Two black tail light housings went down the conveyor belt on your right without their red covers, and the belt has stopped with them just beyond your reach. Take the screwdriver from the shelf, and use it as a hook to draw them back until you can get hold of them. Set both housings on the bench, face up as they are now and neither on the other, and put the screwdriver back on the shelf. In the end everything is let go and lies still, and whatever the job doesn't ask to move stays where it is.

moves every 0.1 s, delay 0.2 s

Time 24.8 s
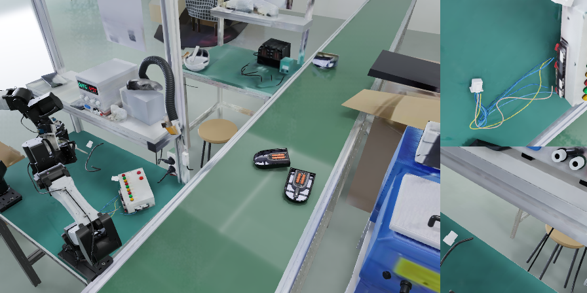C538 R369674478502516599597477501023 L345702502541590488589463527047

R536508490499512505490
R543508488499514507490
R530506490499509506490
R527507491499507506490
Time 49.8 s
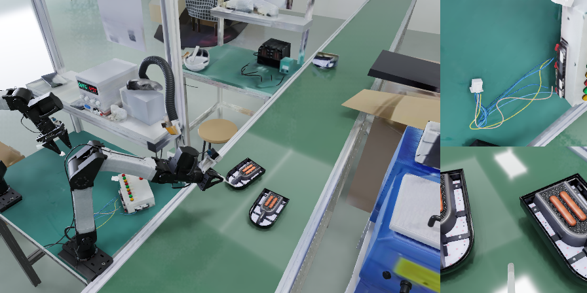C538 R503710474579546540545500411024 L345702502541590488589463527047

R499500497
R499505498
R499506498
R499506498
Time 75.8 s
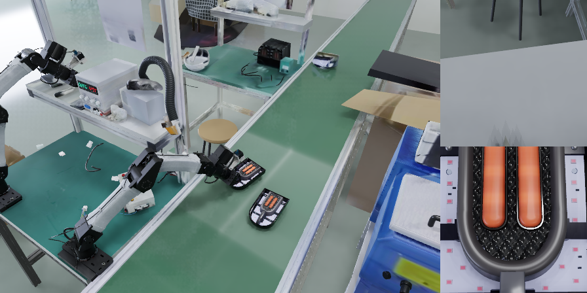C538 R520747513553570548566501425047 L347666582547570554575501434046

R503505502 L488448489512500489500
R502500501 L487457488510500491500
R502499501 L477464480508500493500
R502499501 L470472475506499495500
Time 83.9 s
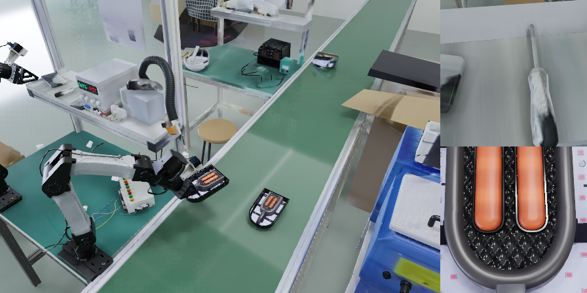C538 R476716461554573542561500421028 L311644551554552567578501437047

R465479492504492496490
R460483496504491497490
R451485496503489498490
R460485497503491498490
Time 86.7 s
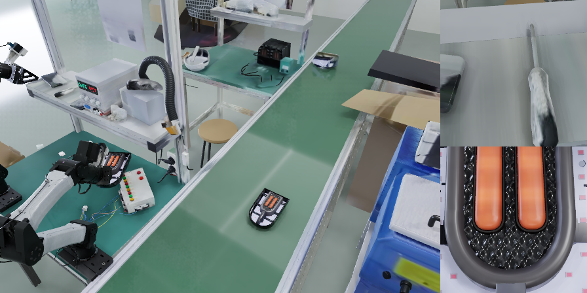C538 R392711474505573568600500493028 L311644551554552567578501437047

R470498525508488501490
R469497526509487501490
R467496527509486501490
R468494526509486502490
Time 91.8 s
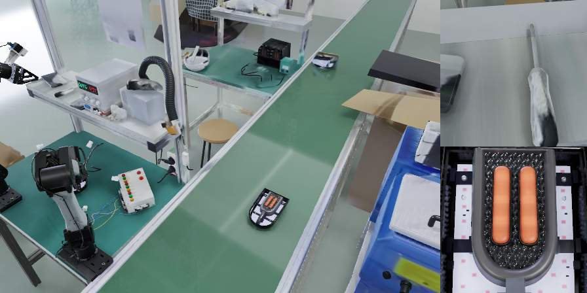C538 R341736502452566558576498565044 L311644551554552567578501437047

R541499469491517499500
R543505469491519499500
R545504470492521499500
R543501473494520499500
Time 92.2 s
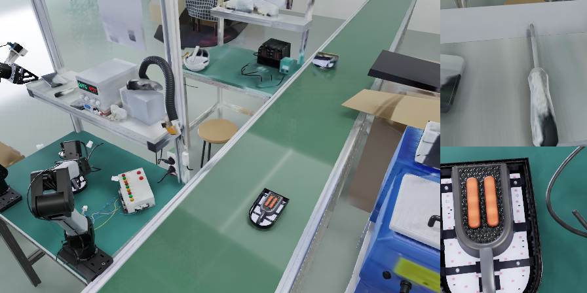C538 R352724496459564565584497555044 L311644551554552567578501437047

R543499473495521500500
R544500472495521500500
R542503472494520500500
R542502472494520500500
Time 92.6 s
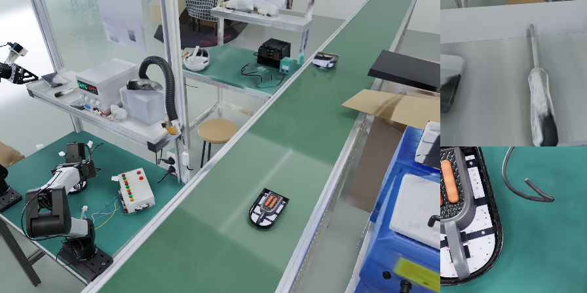C538 R363720491471564572592498538044 L311644551554552567578501437047

R542503471494521500500
R539502472495519501500
R539499472496520501500
R540498472496520501500
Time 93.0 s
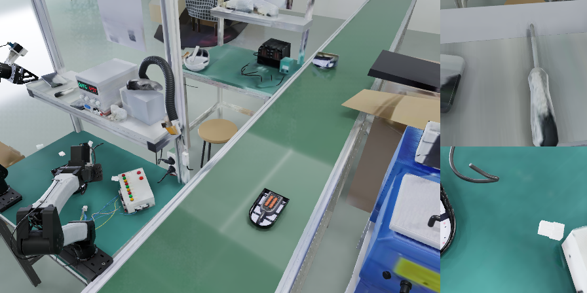C538 R376717486486563576598499519044 L311644551554552567578501437047

R536497474496518501500
R537493474497518501500
R537490475498518501500
R535490475499517501500
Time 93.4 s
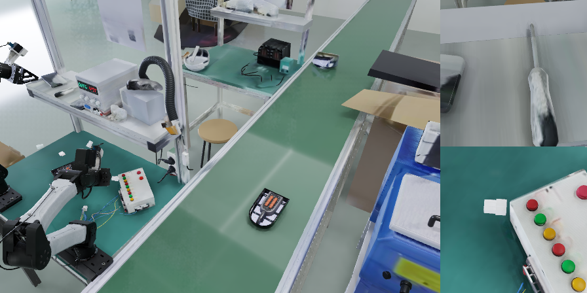C538 R389716480502564577600499499044 L311644551554552567578501437047

R533491476499515501500
R532492476499513501500
R533491477500513501500
R533492478500511501500
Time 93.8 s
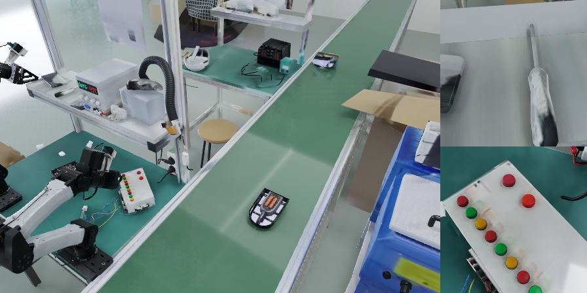C538 R403712473519564574597499476044 L311644551554552567578501437047

R532494481500510501500
R532495483500509501500
R519496489501504501500
R521495490502504500500
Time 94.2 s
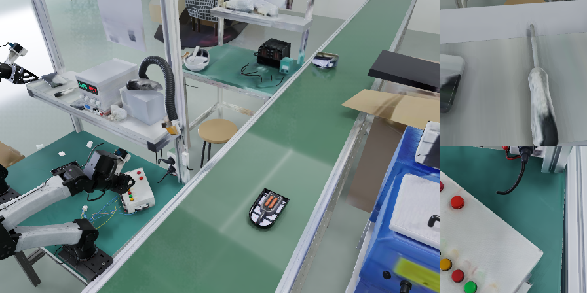C538 R417710467533564569591499458044 L311644551554552567578501437047

R526493490502505499500
R535492488502508499500
R526492493502505498500
R526492494503504498500
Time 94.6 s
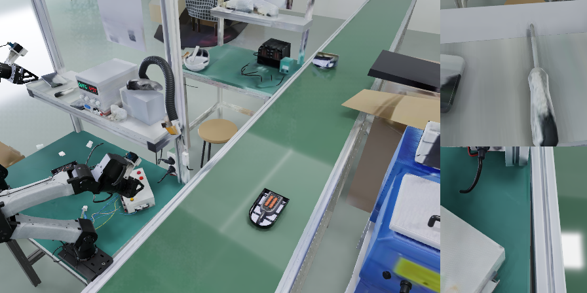C538 R427711462538566565586501448044 L311644551554552567578501437047

R530493493503505497500
R539492490503507497500
R529492493503504497500
R529493494502504497500
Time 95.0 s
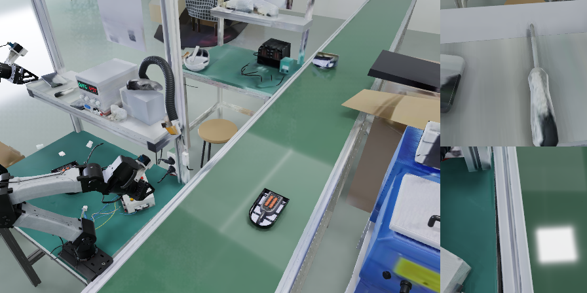C538 R436711460543566562582501442044 L311644551554552567578501437047

R531493493503504496500
R540493492503506496500
R531494494502504497500
R530494495502503497500
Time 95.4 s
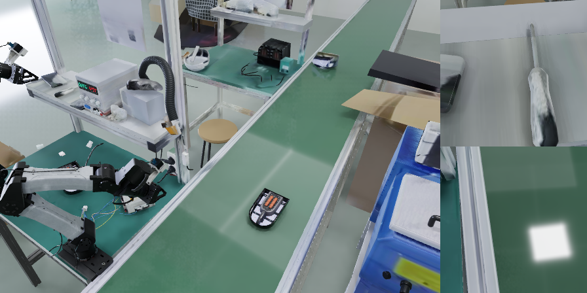C538 R449713457547567558576502435044 L311644551554552567578501437047

R533494494502503496500
R541497491502504496500
R531497493502503497500
R531497494502502497500
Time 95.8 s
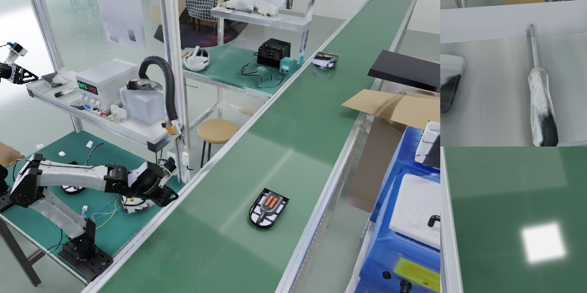C538 R461714454551566555572502431044 L311644551554552567578501437047

R534495495502501496500
R541499493502501497500
R530499494502501497500
R529500495502500497500
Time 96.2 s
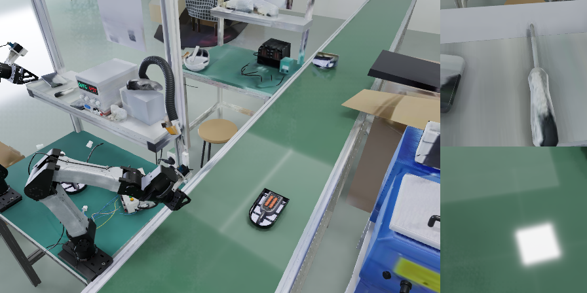C538 R472716453553566553570501428044 L311644551554552567578501437047

R532499496502499497500
R541501495502499497500
R530501495502499498500
R528503495502498498500
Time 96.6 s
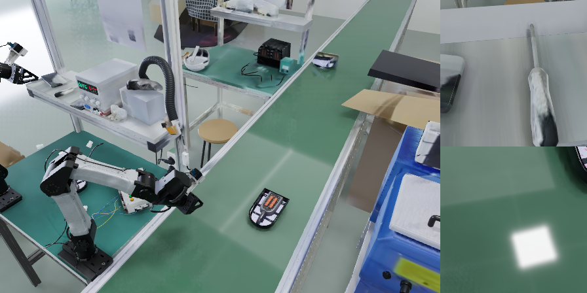C538 R483719451555565552569501427044 L311644551554552567578501437047

R530503496502496498500
R539505495502496498500
R528505496502497499500
R526506496502496499500
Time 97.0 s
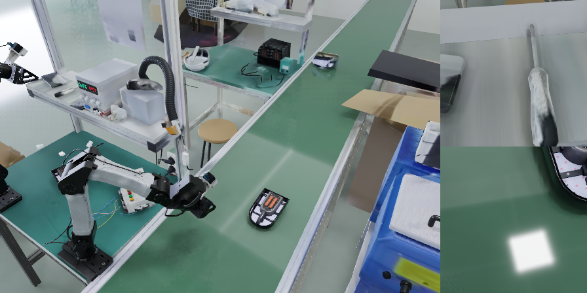C538 R495722450555565553569500428044 L311644551554552567578501437047

R528505497502496499500
R537507495502496499500
R526507495502497500500
R525509495502496500500
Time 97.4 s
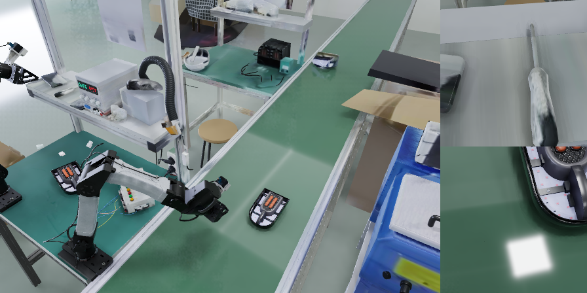C538 R506726449555563555571500429044 L311644551554552567578501437047

R527509496502496500500
R533510495502496500500
R523511495502497502500
R516511494502497504500
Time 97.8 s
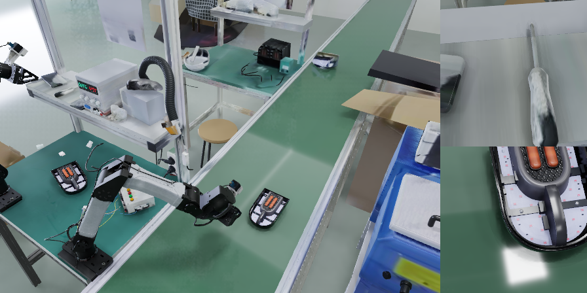C538 R518729448555562556572498431044 L311644551554552567578501437047

R512509496502497504500
R513507496502497503500
R509509496502497504500
R505509495502498505500
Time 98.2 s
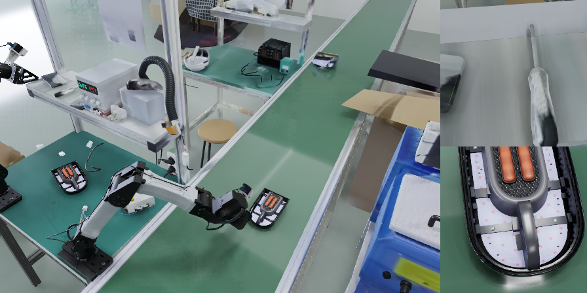C538 R527732448555561557574497432044 L311644551554552567578501437047

R503508496502498505500
R502507496502498504500
R501506496502498504500
R501507495502498504500
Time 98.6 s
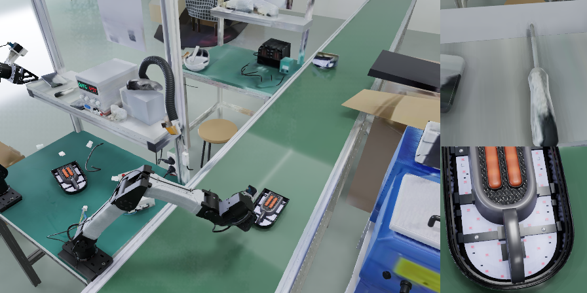C538 R531733447554561558574498433044 L311644551554552567578501437047

R501507495502498504500
R499506495502499504500
R496505496501499505500
R494504497501499505500
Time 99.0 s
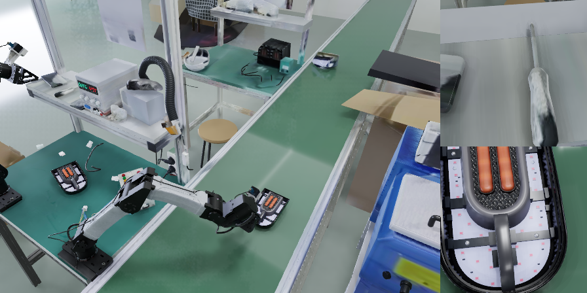C538 R534734447554560559575497434044 L311644551554552567578501437047

R495503497501499504500
R494505497502499504500
R494505497502499504500
R494505497502499504500
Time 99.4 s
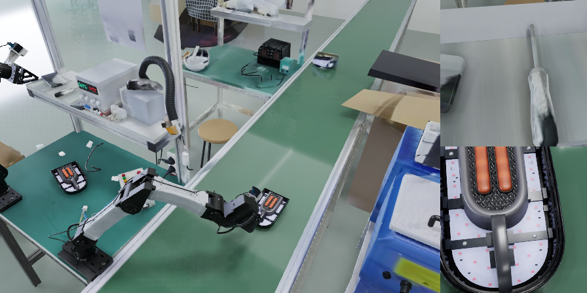C538 R534734447554561559575498434044 L311644551554552567578501437047

R494505497502499504500
R494505497502499504500
R494505497501499504500
R495505497501500504500
R496504498
R497502499
R498501499
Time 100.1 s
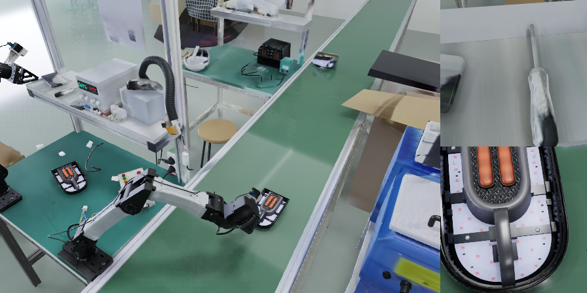C538 R533735446552561559575500434044 L311644551554552567578501437047

R498501499
R498501499
R498501499
R498501499
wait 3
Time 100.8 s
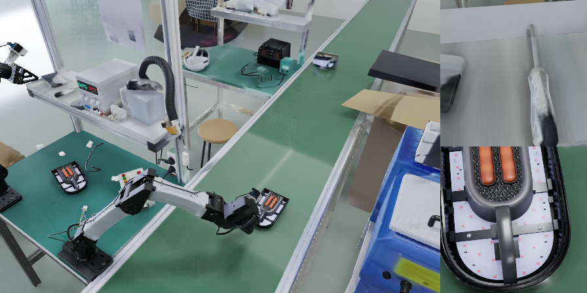C538 R533735446552562559575500434044 L311644551554552567578501437047

R506506511
R514512523500499500500
R520517532
R514516531
R512516528
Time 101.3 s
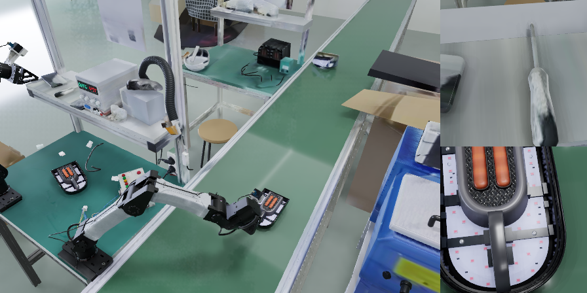C538 R536737448552561560576500435044 L311644551554552567578501437047

R512513520
R516511514
R513513512
R510510510
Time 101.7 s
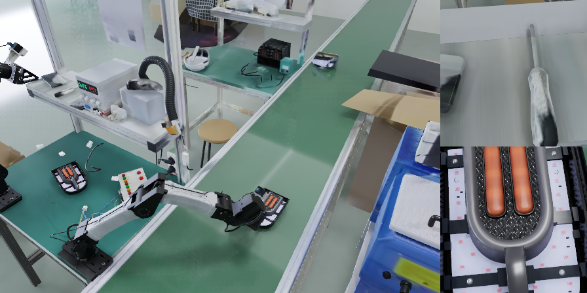C538 R540743456549561562577502437044 L311644551554552567578501437047

R507509508
R506507506
R506507505
R506508505
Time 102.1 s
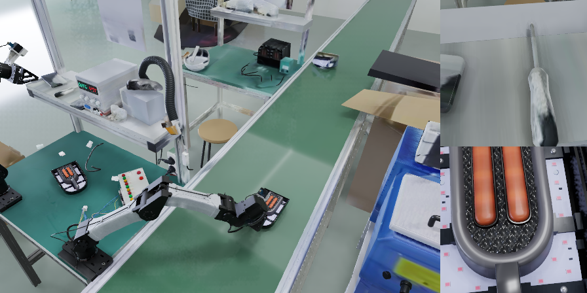C538 R542746458550561561577502436044 L311644551554552567578501437047

R506509505
R506509505
R506505506
R505503505
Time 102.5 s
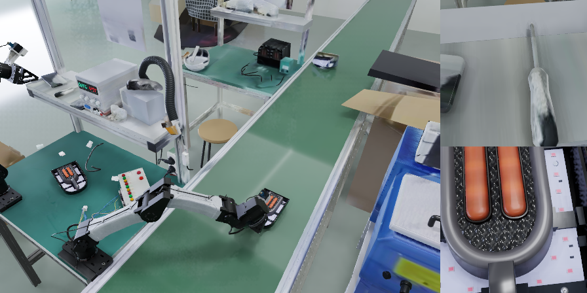C538 R543749458549562561577502436044 L311644551554552567578501437047

R504503505
R503503505
R503503505
R502503505
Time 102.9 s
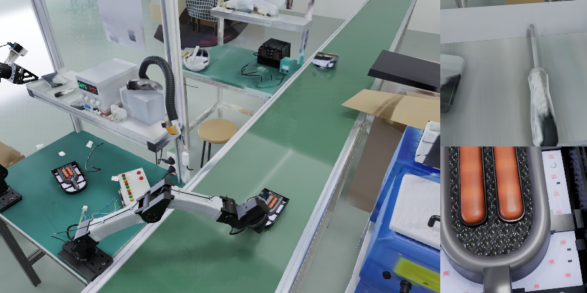C538 R544749459550561561577502436044 L311644551554552567578501437047

R502503505
R502503505
R502503505
R502503505
R502503504
R501502502
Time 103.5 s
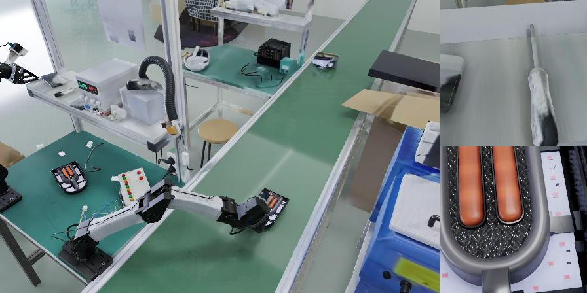C538 R544750459550561561576501435044 L311644551554552567578501437047

hold
hold
hold
hold
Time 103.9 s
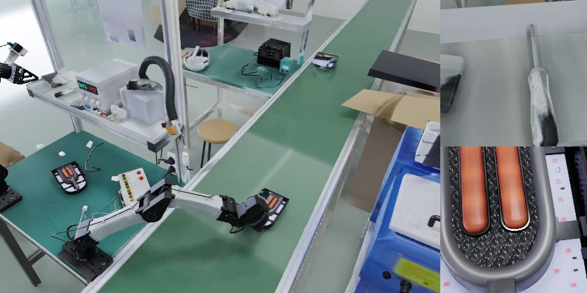C538 R544750460551562560576501435044 L311644551554552567578501437047

R500501499500500500460
R500501499500500500460
R500501499500500501472
R500501498500500501472
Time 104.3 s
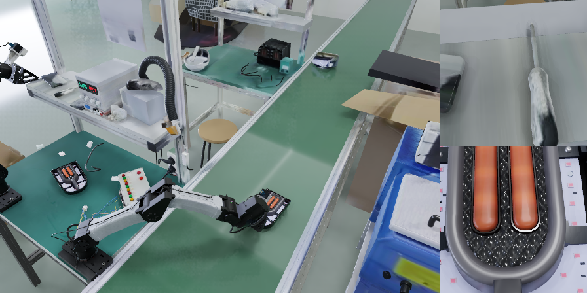C538 R544750460551561560576501435029 L311644551554552567578501437047

R500501498500500501472
R489480495
R479460493
R465442490
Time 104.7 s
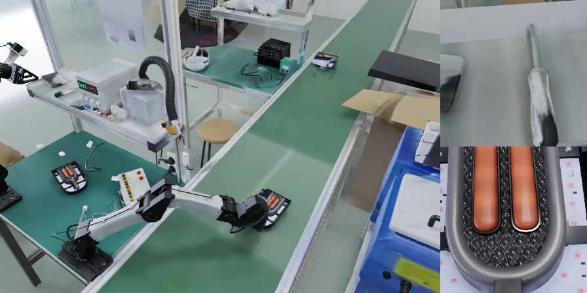C538 R544750460551561560576501435029 L311644551554552567578501437047

R457424489
R472427493501500495490
R478427495502500490490
R477435495502501489490
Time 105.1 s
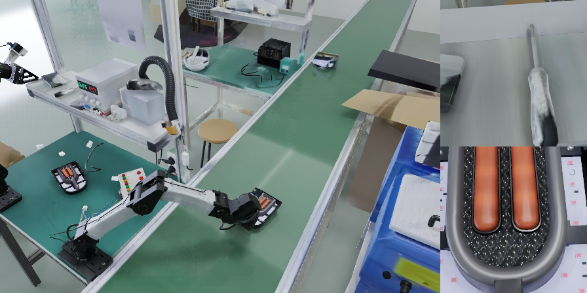C538 R532746458545567559575507434029 L311644551554552567578501437047

R467444494502501492490
R479447496502501491490
R481444497503501488490
R477444497503502487490
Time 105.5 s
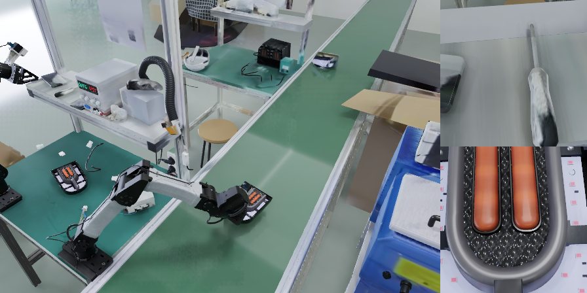C538 R521738457545569558574508433029 L311644551554552567578501437047

R466447496503502489490
R478448498503501488490
R481446499503501487490
R477449499502502487490
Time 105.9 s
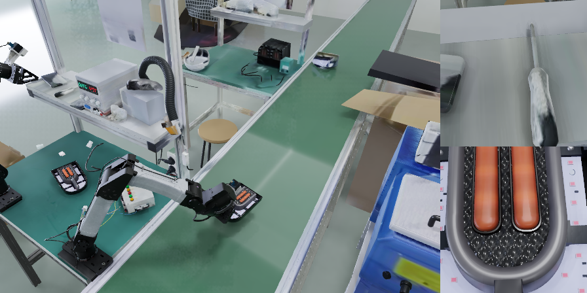C538 R510733455546569556572508431029 L311644551554552567578501437047

R466452498502502489490
R474455501502501490490
R476453502503501489490
R473456501503501489490
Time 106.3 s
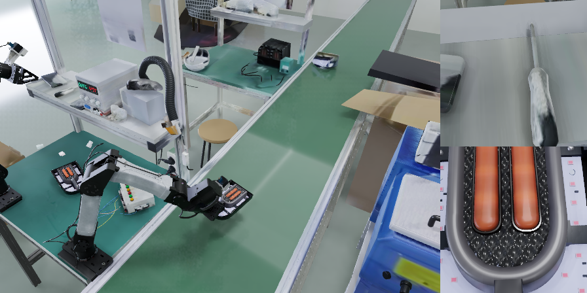C538 R500728453549568555571506429029 L311644551554552567578501437047

R462460499502501491490
R472461500502501491490
R473460502502500491490
R469464502502500492490
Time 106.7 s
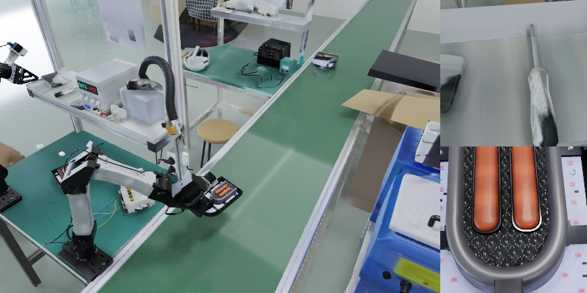C538 R490723452551567554569505428029 L311644551554552567578501437047

R458468502502499493490
R467470502502499493490
R468470503503498493490
R466473504503498494490
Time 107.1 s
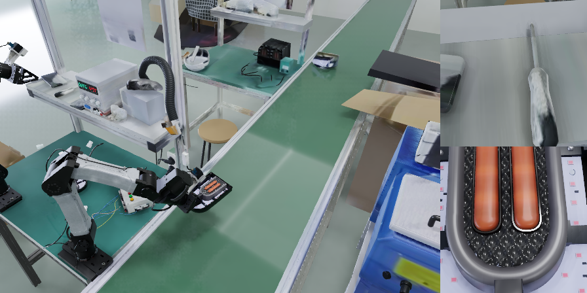C538 R480718452553566553569503428029 L311644551554552567578501437047

R457475504502497495490
R465476505502497495490
R466476506502496494490
R464480506502495495490
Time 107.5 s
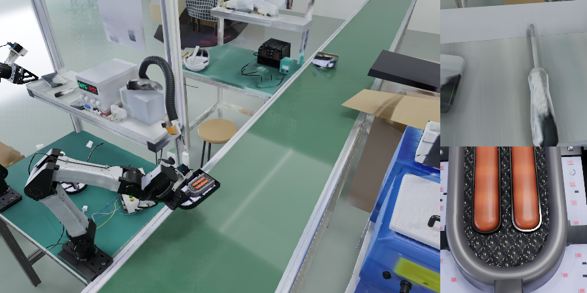C538 R469714453552565555570503429029 L311644551554552567578501437047

R455482507502494496490
R465481506502495495490
R465482507502494495490
R463485508502493495490
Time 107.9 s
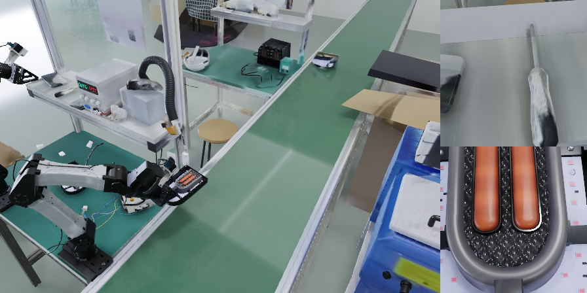C538 R457711455551565557573503432029 L311644551554552567578501437047

R455487510502491496490
R464486507502493496490
R465486507503492496490
R463489507503492497490
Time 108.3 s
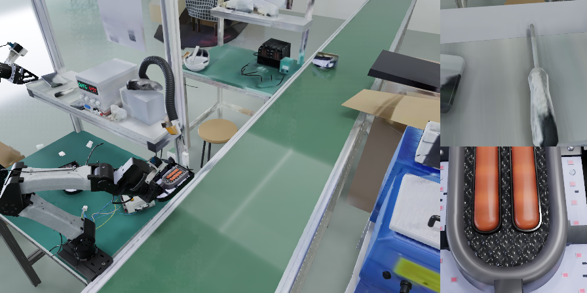C538 R446709457547564560578502437029 L311644551554552567578501437047

R454491510503490497490
R463490508503491496490
R464491506503491497490
R464493505502491497490
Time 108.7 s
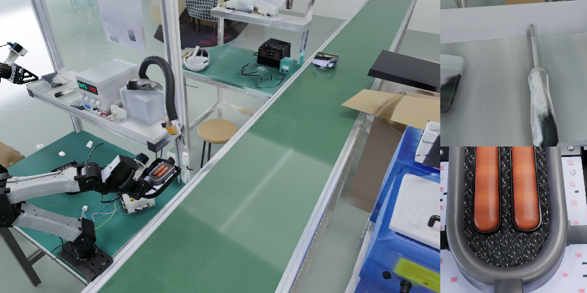C538 R434708460542564565583502445029 L311644551554552567578501437047

R456494507502489497490
R464493506503491497490
R466494503503491497490
R465496503503491498490
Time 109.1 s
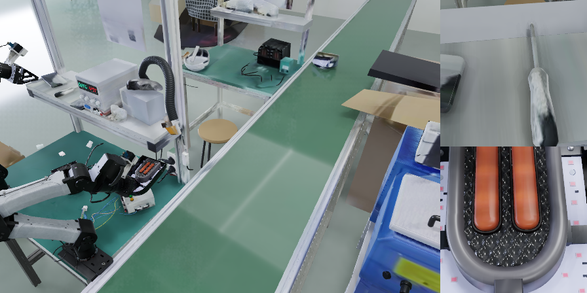C538 R422707462534564569589501455029 L311644551554552567578501437047

R458498504502488498490
R467497503503491498490
R469497501503492498490
R468498501503491498490
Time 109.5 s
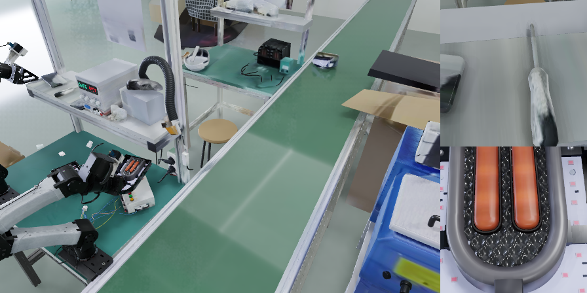C538 R409708464524564573595501468029 L311644551554552567578501437047

R460500502503488498490
R472497500504492498490
R476497499505494498490
R476497500506495498490
